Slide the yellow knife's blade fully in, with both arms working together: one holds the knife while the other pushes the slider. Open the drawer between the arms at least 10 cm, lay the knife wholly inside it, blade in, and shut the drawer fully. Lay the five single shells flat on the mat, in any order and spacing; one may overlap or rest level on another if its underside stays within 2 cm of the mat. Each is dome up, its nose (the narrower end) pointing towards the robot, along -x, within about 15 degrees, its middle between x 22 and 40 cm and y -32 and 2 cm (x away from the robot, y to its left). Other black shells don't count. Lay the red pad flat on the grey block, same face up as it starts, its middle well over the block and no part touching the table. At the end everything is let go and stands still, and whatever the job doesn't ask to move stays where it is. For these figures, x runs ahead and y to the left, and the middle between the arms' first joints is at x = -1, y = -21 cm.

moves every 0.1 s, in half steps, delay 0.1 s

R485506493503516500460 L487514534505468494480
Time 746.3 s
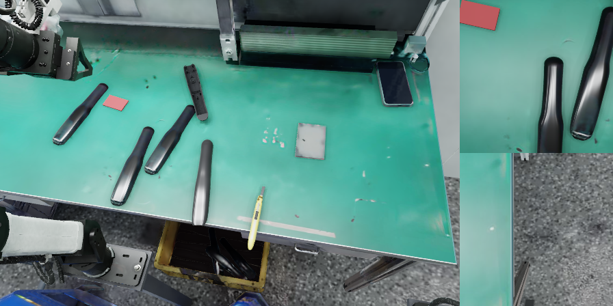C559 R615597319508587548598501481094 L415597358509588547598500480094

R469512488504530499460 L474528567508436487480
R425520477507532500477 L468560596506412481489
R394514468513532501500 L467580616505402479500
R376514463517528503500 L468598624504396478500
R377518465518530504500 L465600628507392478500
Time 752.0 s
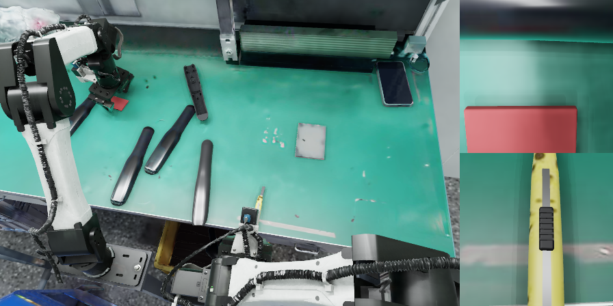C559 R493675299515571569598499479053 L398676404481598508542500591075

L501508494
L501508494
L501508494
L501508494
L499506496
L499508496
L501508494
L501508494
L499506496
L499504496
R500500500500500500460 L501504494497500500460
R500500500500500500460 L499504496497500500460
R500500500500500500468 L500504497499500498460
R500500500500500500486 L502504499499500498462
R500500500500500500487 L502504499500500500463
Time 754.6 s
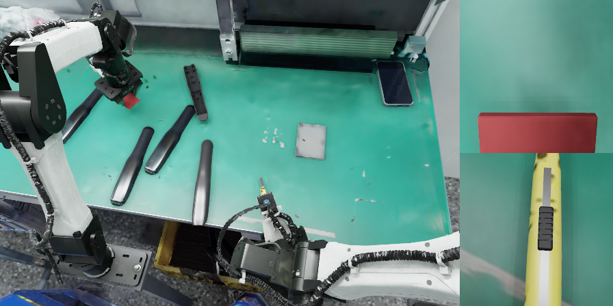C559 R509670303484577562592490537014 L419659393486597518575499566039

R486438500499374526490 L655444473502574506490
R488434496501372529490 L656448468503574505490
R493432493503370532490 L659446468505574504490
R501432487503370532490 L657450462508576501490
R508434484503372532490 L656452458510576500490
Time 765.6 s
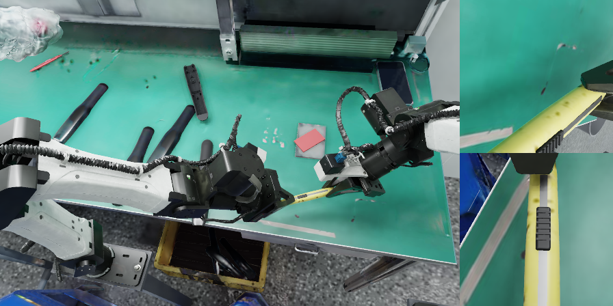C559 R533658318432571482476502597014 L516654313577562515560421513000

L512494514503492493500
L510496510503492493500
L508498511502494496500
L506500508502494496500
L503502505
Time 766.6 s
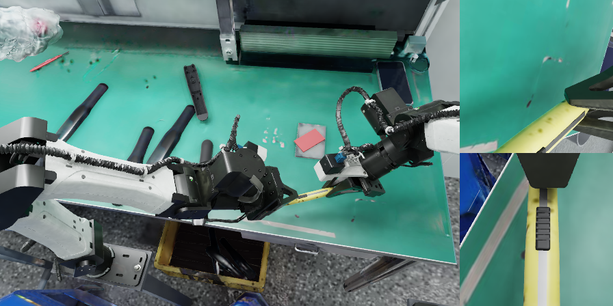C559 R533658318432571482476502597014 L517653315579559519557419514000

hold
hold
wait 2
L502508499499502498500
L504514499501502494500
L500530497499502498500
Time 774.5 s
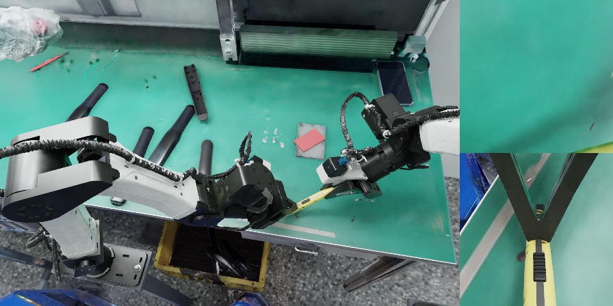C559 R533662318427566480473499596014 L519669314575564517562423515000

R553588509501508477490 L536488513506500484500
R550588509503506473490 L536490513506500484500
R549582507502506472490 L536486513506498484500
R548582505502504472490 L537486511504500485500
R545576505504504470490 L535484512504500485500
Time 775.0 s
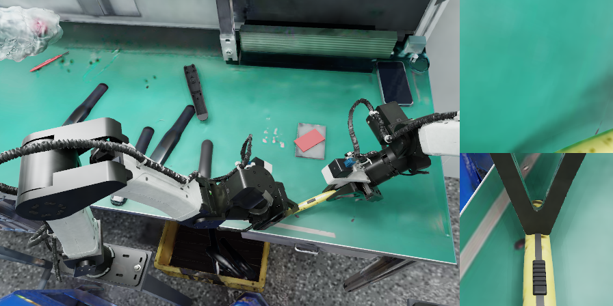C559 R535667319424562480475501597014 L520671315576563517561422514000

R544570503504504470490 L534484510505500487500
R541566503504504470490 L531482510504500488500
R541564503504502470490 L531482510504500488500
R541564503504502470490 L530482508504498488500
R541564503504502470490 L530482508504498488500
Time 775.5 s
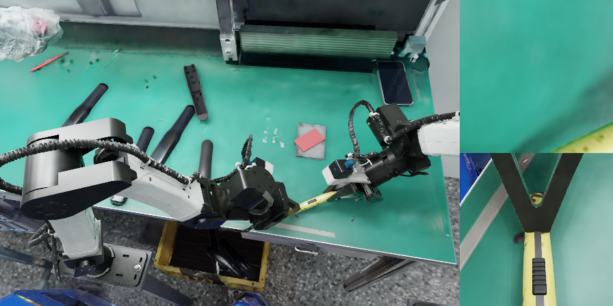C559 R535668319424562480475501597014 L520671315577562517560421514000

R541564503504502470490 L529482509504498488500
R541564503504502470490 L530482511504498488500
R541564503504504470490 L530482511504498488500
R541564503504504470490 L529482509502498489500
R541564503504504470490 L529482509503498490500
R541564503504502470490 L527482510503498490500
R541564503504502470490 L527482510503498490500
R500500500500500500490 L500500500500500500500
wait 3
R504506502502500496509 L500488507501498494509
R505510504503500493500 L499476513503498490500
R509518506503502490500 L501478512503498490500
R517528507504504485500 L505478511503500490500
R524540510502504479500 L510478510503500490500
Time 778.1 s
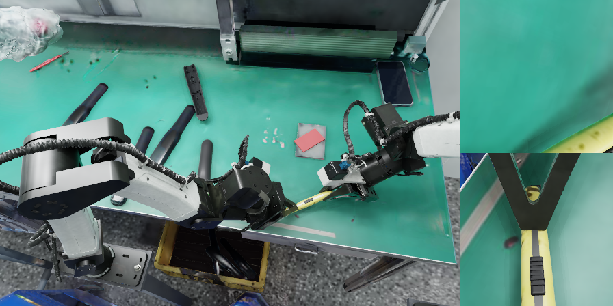C559 R533669320425563481474499597015 L519671315577562517560421514000

R533558498499506471500 L514476510503498490500
R533558498499506471500 L516476508503500490500
R533558498499504471500 L516476508503500490500
R533558498499504471500 L516476508503500490500
R533558498500504473500 L515476507503498490500
R533558498500504473500 L516476508503498490500
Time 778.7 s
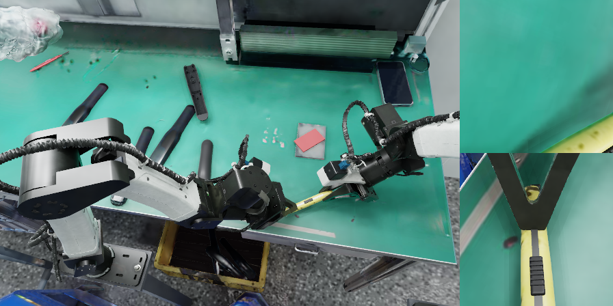C559 R533669320425563481475499597015 L519671315577562517560421514000

R535554497500504473500 L516474508503498490500
R535546497499504474500 L515476507503498490500
R534538500499506474500 L516474508502498489500
R534534500499506474500 L516472508504500488500
R534532500500504476500 L517472507504500488500
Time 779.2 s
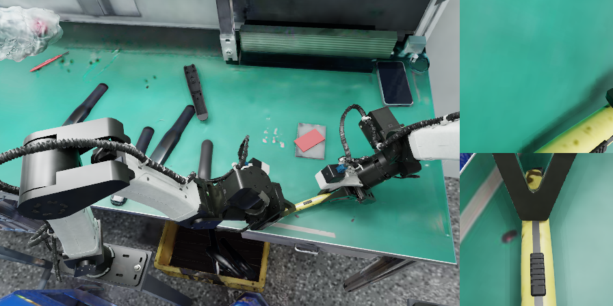C559 R533672319426565481475499597015 L518672315576563517561422514000

R531528502501504477500 L517472507504498488500
R528524502501504480500 L517472507504500488500
R523520501501502484500 L517474507504500488500
R519514499499502488500 L516474506502500489500
R513510498499500491500 L513478505503500490500
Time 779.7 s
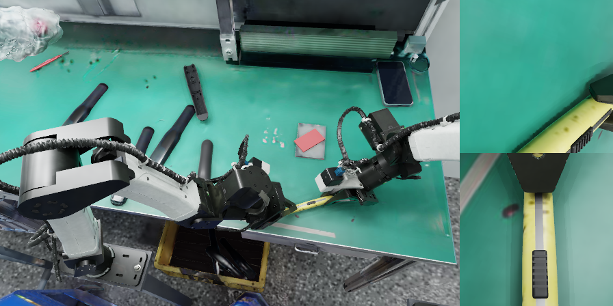C559 R536675320431570483475500597015 L519671316577561518560421514000

R508506497 L510484503501500494500
R508504497 L507486503
R507504495 L507490503
R505502497 L506490501
R505502497 L506490501
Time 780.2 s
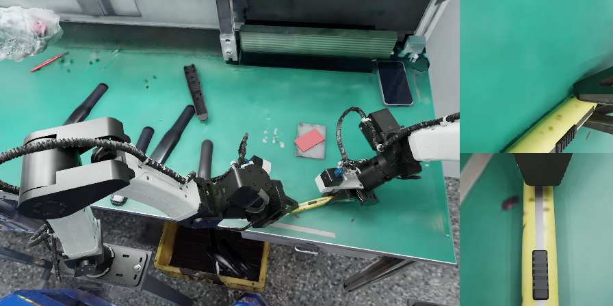C559 R536675320431571483475500597015 L519670316578560518558420514000

R505502497 L503494500
R503502498 L502496499
hold
hold
hold
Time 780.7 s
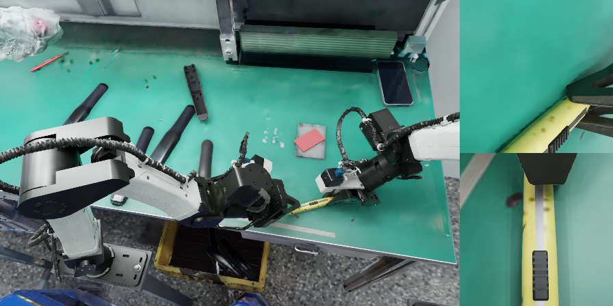C559 R536675319432571482476502597015 L520669316579559518558419514000

hold
hold
hold
hold
R500502500500500500490 L509506499501498502490
L519512499500494503500
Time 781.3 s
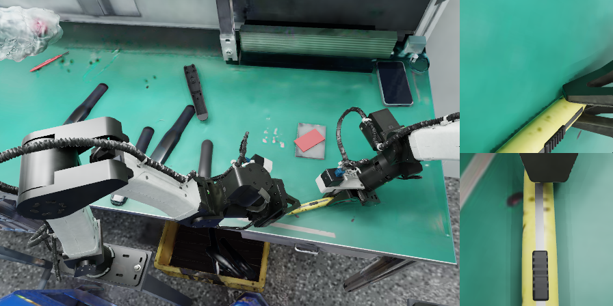C559 R536675319432571481475502597014 L521669316579559518557419513000

R500502500501500502487 L534520503
R500502500501500502487 L543534509497494507500
R500502500500500500487 L542552507498496511500
R500502500 L535560505496496512500
L521558502496496512500
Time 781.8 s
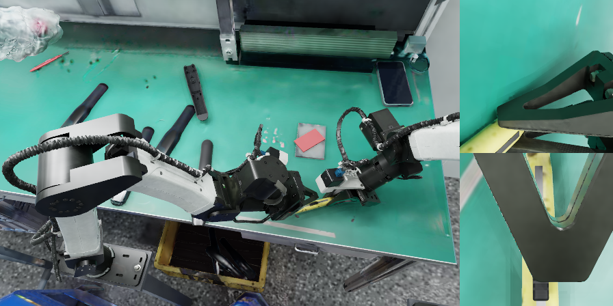C559 R536675319432571481475502597014 L532665319582554519552416513000

L512558499496496512500
L499558496498496514500
L494558495498496514500
L491558494498496511500
L491558494498496511500
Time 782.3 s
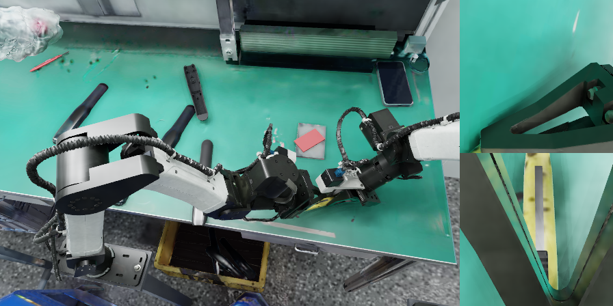C559 R536675319432571481475502597014 L534667320582554519552416513000

L487562492497496510500
L484562492499496508500
L476560490499496508500
L469564488499496508500
L460562485499496508500
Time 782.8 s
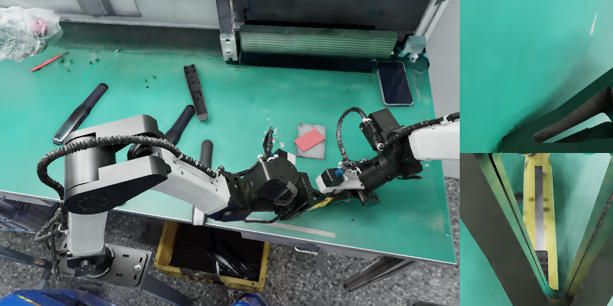C559 R536675319432571481475502597014 L534670320582555519553416513000

L455558485499496508500
L454552484499496508500
L451548483498496511500
L448550483498496514500
L443554482497496517500
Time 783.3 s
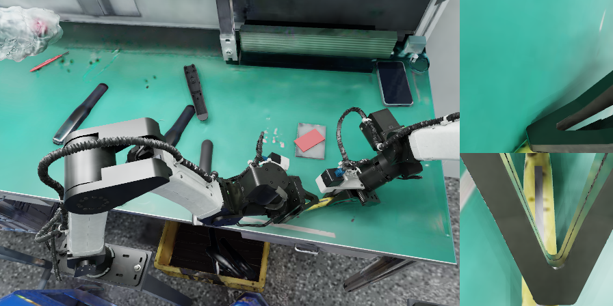C559 R536675319432571481475502597014 L530671319583552519551415513000

L446558482495496521500
L448562483495496523500
L458554486495496523500
L464542487495496523500
L466526487495496521500
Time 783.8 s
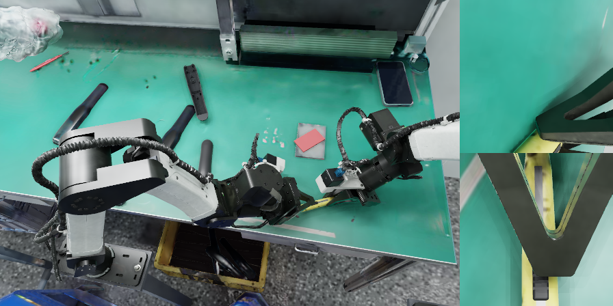C559 R536675319432571481475502597014 L528671318583553519551415513000

L472512488497496517500
L466504487498496514500
L464500487499496508500
L455514485498496511500
L448534483498496514500
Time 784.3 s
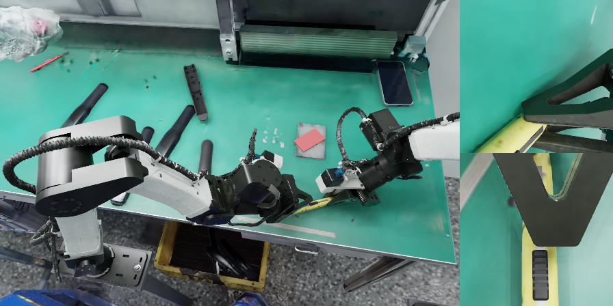C559 R536675319432571481475502597014 L526666318582553519552415513000

L455542485498496514500
L465538488498496514500
L476530490498496511500
L479526491499496508500
L479526491499496508500
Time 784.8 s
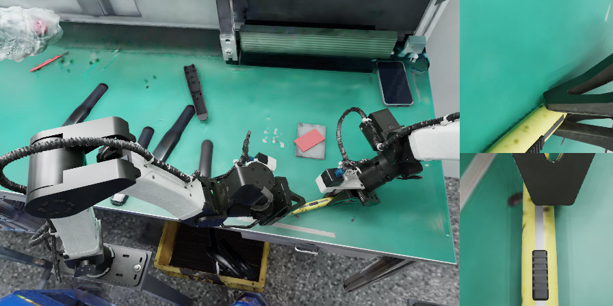C559 R536675319432571481475502597014 L523668317581556519554417514000

L479526491499496508500
L481522491499498508500
L488514496499498506500
L493510500
L494506499
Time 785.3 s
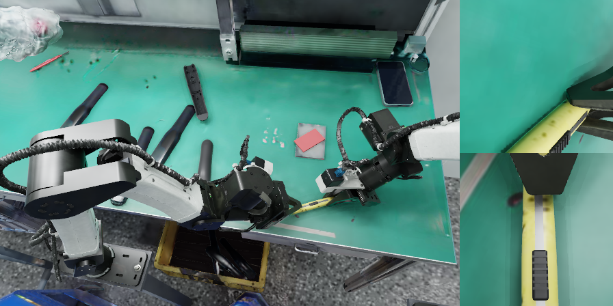C559 R536675319432571481475502597014 L521670316579558520556419515000

L497504500
L499504498
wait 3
L496498498500500497500
L492496496
L492502496
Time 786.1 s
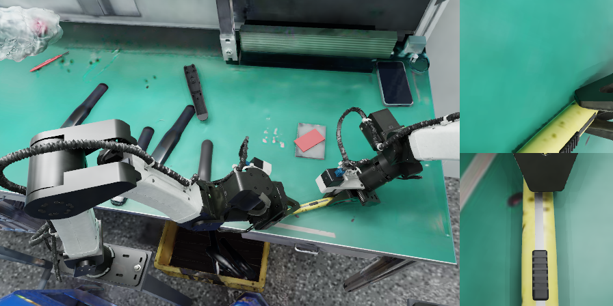C559 R536675319432571481475502597014 L519672315578560520558420515000

L499502496503500493500
L503506498501500492500
L502514499503500493500
R500500500500500500514 L500524500
R500500500500500500506 L498532501500500500500
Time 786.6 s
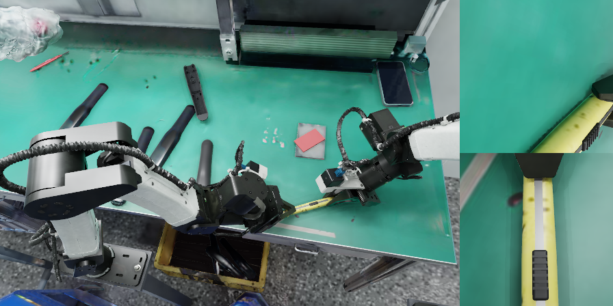C559 R536675319432571481475502597015 L518673315579558520556419515000

L497532500
R500498497497502500500 L496530501
R497488495 L494530499
R492478496 L494530499
R486468498499502498500 L494530499
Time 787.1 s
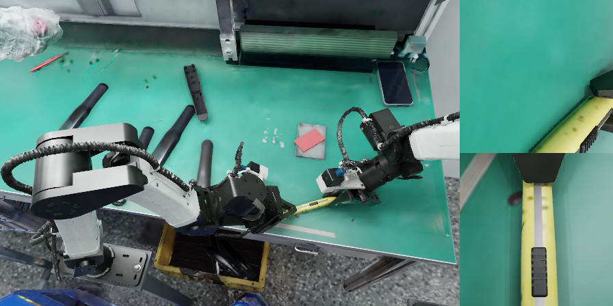C559 R537675319432571481475502597020 L518673315580557520555418514000

R482460498502502499500 L494530499
R480460499503502500495 L492530499
R478458501504502502495 L489528498499500508500
R476462500502502503483 L486528498497500510500
R476462500503500505485 L486528498498500511500
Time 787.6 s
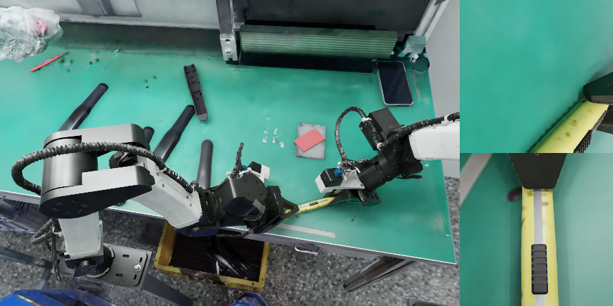C559 R537675319434573482476503597014 L520673315581554520553416514000

R474464501505500507487 L485528496498500511500
R474468501505500507487 L486524498497500510500
R474472501505500507487 L486524498498500511500
R474478501505500507490 L485524496498500511500
R471482501505502507490 L485524496498500511500
R471484501503502505490 L485524496498500511500
R463484499503502505490 L486524498497500510500
R455484495503504505490 L486524498497500510500
R447484491503504505490 L486524498497500510500
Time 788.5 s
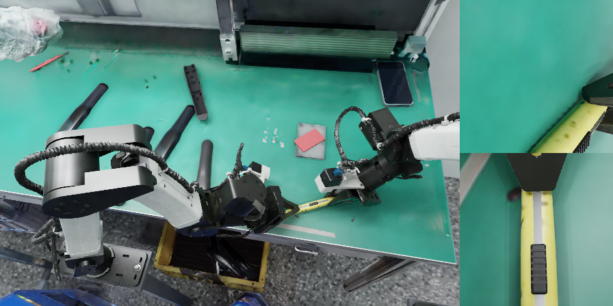C559 R537675319434573482477503597014 L520673315582554521552416514000

R439484490505502507490 L486524498497500510500
R431484485504498509490 L485524496497500510500
R422484484504496512490 L485524496497500510500
R417484480505494514490 L485524496497500510500
R412486477504492517490 L485524496497500510500
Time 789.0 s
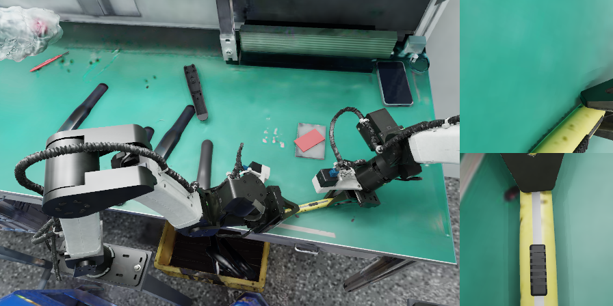C559 R537675318438577484482506598014 L520673315582554521552416514000

R414486473504488519490 L485524496497500510500
R418486467502484520490 L485524496497500510500
R429480472502482523490 L485524496497502510500
R439474477502482523490 L485524496497500510500
R451466483503482525490 L485524496497502510500
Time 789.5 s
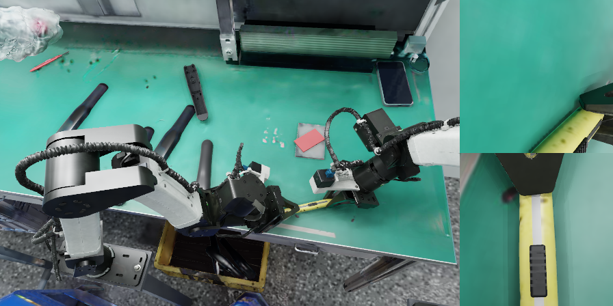C559 R536675318440579485483506598014 L520673315582554521552416514000

R459456490504482527490 L485524496497502510500
R472454495506482525514 L485524496497502510500
R487454499504484527513 L485524496497500510500
R496454505501490526511 L485524496498500511500
R500456517503496525500 L485524496498500511500
R494456516503498522500 L485524496498500511500
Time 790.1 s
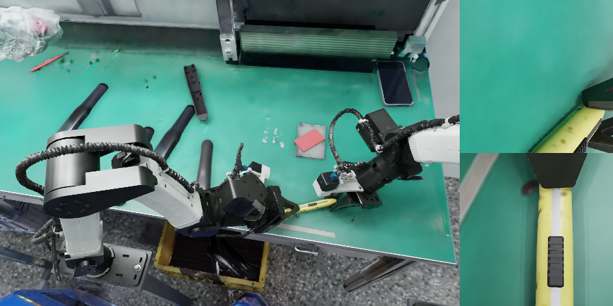C559 R539675317439577481477506597026 L520673315582554521552416514000

R482456516505498521500 L485524496498500511500
R473456514505496521500 L485524496498500511500
R472456515505498521500 L485524496498500511500
R470456514505498521500 L485524496498500511500
R470456514507498520500 L485524496498500511500
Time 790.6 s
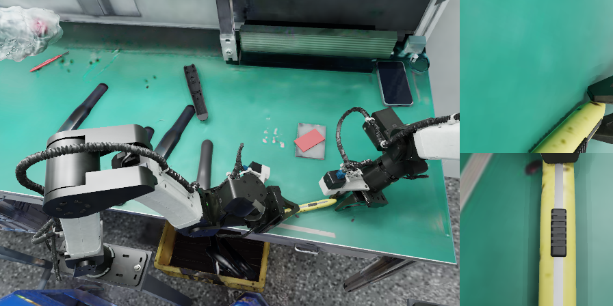C559 R540675317439577480477506597026 L520673315582554521552416514000

R472458515507498520500 L485524496498500511500
R476464512506498518500 L485524496498500511500
R480472507505498514500 L485522496497500510500
R488478504504500509500 L485524496498500511500
R492484503503500505500 L485524496498500511500
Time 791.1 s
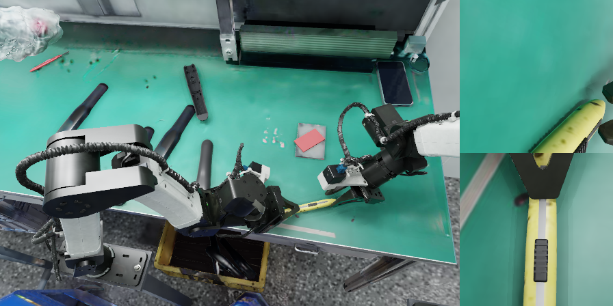C559 R537671319433572481476504597026 L520673315582554521552416514000

R496488505 L485524496498500511500
R500494503 L485524496498500511500
L485524496498500511500
L485524496498500511500
L485524496498500511500
R497502502502502499492 L486516498496500512500
R495502503502502499492 L487510499496500515500
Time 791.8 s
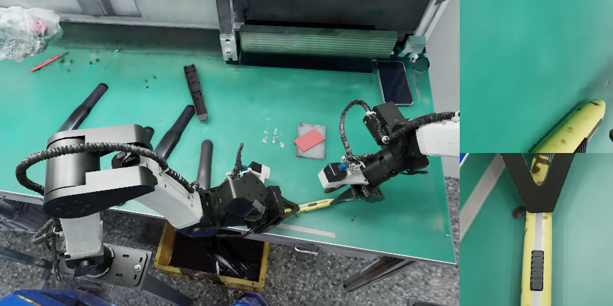C559 R537669319432571482476502597023 L520673315582554521552416514000

R490504503502502499488 L493494500496500512500
R487506502502502499492 L497480500497500510500
R482506498502502499494 L489480498
R479508495 L479478495498500501500
R480510492 L482484496
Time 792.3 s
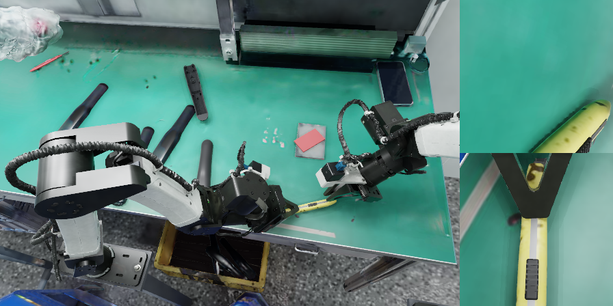C559 R535669319432571482476501597008 L519673315579558520556418515000

R483514493 L486488498
R489518491 L489496498
R491520491 L485504496
R496524491 L479516495
R497528490 L477526495500500503500
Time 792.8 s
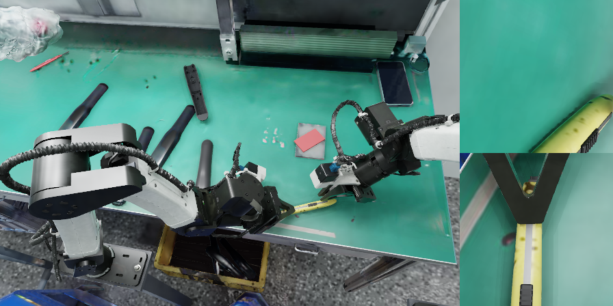C559 R532669319431571484476500597008 L517673315580556521554417514000

R500530490 L479524495
R499532488 L479524495499500508500
R492530486497502495500 L479524495497500510500
R487528482494502495500 L479524495497500510500
R483526480494500495500 L479524495497500510500
